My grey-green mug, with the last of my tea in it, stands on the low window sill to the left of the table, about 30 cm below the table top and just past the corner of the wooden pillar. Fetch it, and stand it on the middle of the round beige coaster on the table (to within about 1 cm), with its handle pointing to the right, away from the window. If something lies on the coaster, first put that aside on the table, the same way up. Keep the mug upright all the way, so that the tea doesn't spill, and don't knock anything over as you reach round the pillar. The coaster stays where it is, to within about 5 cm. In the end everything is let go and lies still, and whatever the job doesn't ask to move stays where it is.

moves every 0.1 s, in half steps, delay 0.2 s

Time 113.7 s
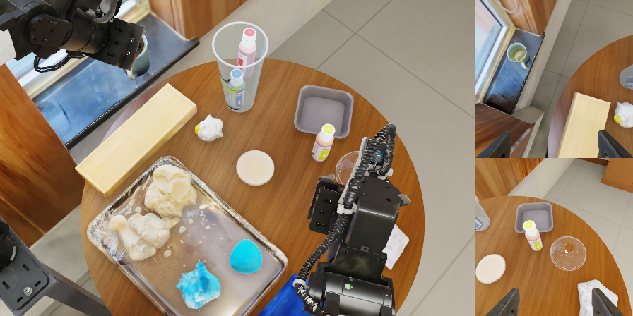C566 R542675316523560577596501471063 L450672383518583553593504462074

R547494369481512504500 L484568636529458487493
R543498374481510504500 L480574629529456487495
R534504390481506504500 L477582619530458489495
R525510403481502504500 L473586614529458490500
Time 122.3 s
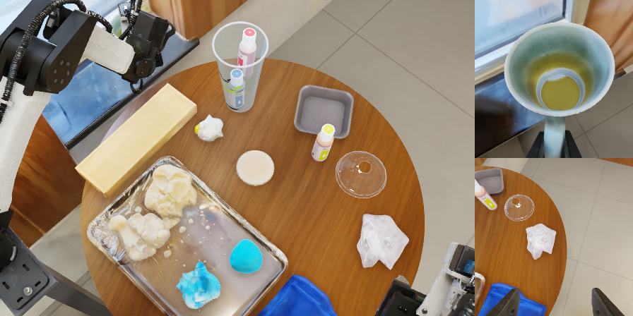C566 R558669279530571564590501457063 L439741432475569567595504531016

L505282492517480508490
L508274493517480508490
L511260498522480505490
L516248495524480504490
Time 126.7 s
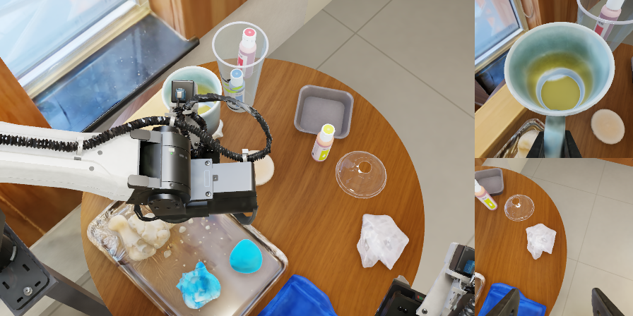C566 R558669279530571564590501457063 L479676340500563578600503497016

L502504499
L502504499
L502504499
L502504499
L502504499
L502504499
L502504499
L519510493
L537516484498498501490
L563526476
L575544469499496505490
L555550471498494508490
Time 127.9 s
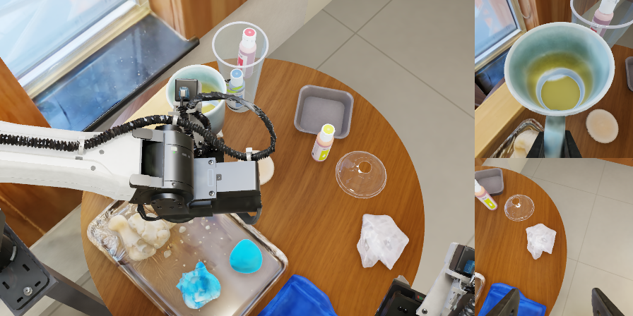C566 R558669279530571564590501457063 L482674339502563578600501497016

L549550473497494511490
L549546473497492511490
L545542475497492511490
L540554473497494514490
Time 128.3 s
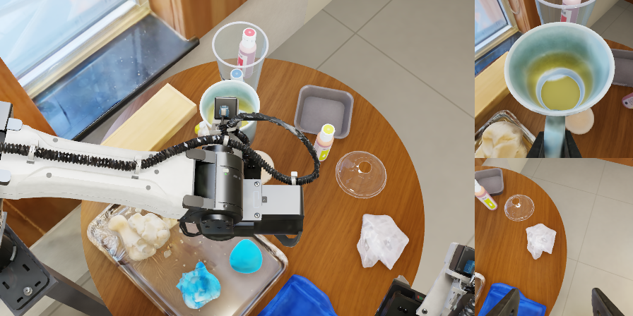C566 R558669279530571564590501457063 L496679335502563578600500497016

L528560473498494515490
L512554481498494515490
L504560484498494515490
L495560484498494515490
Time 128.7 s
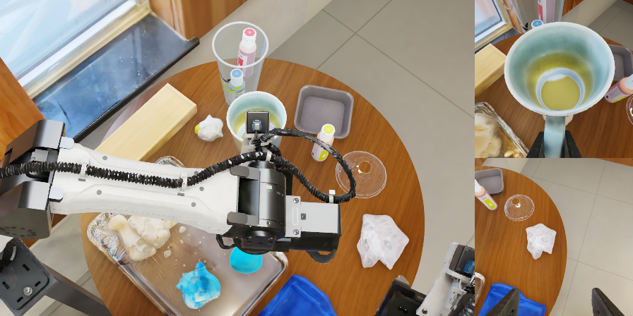C566 R558669279530571564590501457063 L505682331502563578600500498016

L495556489497494514490
L491558489497496514490
L487556489497496514490
L487556489497496511490
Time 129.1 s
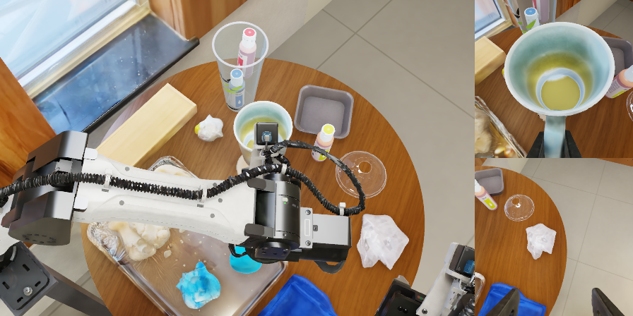C566 R558669279530571564590501457063 L507686330500563577600501499016

L487560489497498511490
L488562491498498513490
L488566491498498513490
L488566491497496511490
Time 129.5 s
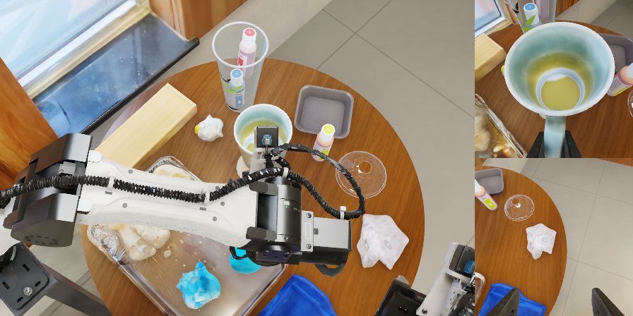C566 R558669279530571564590501457063 L507688329500563577600501499016

L488568491497496511490
L486566492497496511490
L486562492497498511490
L486556492497498511490
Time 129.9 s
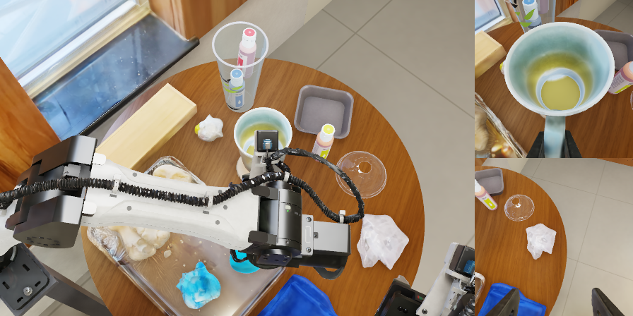C566 R558669279530571564590501457063 L507690329500563577600501499016

L487552494497498511490
L487550494497498511490
L487550494497498511490
L487544494497498511490
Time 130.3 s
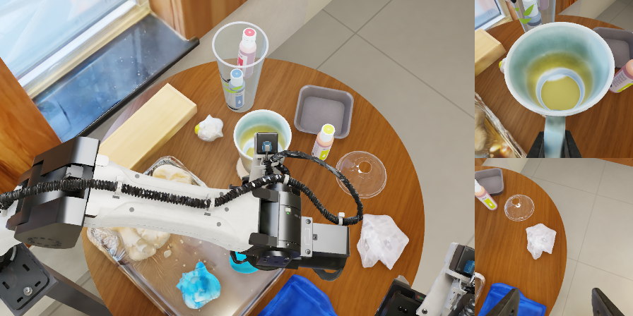C566 R558669279530571564590501457063 L507691329499563577600502499016

L491532496497498507490
L496512498
hold
L497500499500498500534
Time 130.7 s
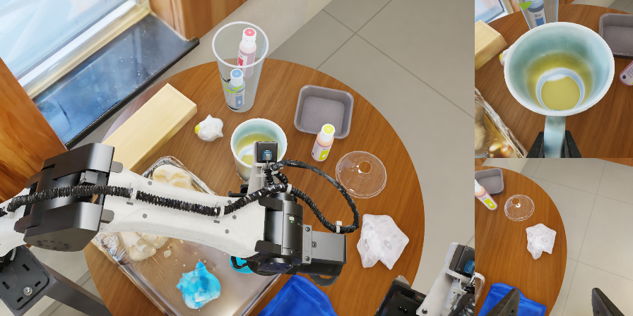C566 R558669279530571564590501457063 L506697328496564577600506500016

L497500499500498500534
L497502499498500501526
L499502498
L498502497
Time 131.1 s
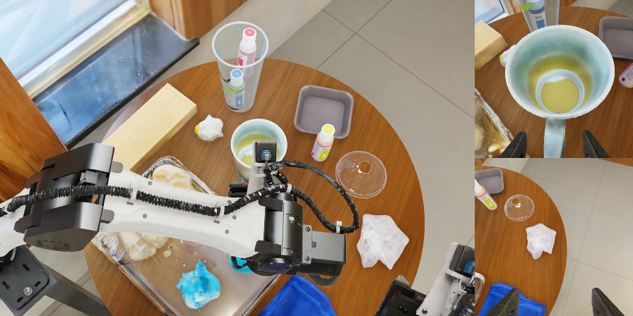C566 R558669279530571564590501457063 L506697328496563578600505501049

L498502497
L498502497
L499502498
hold
L499502498
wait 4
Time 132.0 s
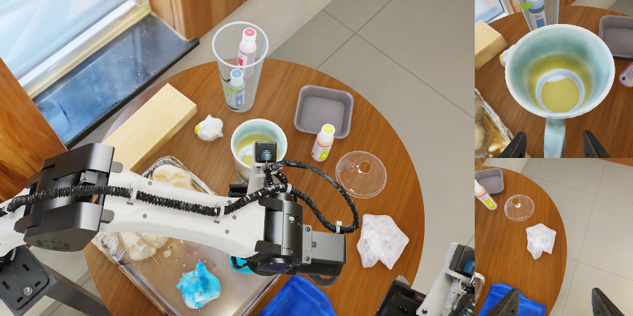C566 R558669279530571564590501457063 L506697328496563577600506500049

hold
hold
L497476495
L497454490
L494420483
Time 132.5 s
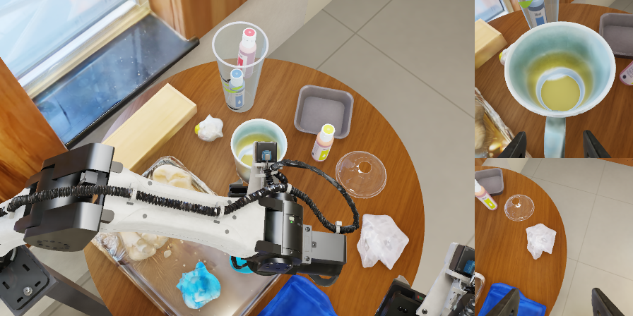C566 R558669279530571564590501457063 L506697328496564577600506500049

L491392477
L468390489501512497500
L443394506500524500500
R480504517502496499500 L415410533500542500500
